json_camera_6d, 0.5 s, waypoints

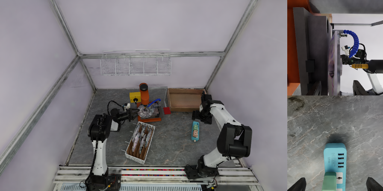R 413 188 874, 7 55 83, 95 23 -23, 82. L -44 133 928, 94 -26 21, -2 -66 -75, 42. Camera 882, -2 -66 -75
{"right": {"position": [0.413, 0.188, 0.874], "rotation": [0.317, -0.801, 0.508, 0.946, 0.228, -0.231], "gripper": 0.082}, "left": {"position": [-0.044, 0.133, 0.928], "rotation": [-0.336, -0.699, 0.631, -0.022, -0.664, -0.747], "gripper": 0.042}}

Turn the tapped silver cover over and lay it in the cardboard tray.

{"right": {"position": [0.415, 0.179, 0.869], "rotation": [0.320, -0.816, 0.481, 0.945, 0.235, -0.229], "gripper": 0.083}, "left": {"position": [-0.041, 0.134, 0.927], "rotation": [-0.334, -0.701, 0.630, -0.026, -0.662, -0.749], "gripper": 0.042}}
